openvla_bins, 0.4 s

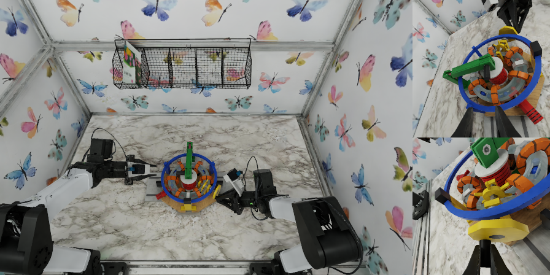R 54 230 852, -88 12 46, 41 -29 87, 13. L -194 118 818, 86 9 50, -1 99 -17, 27. Camera 883, 0 -63 -78

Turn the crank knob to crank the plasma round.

128 126 124 128 128 128 21 128 128 128 128 128 128 75
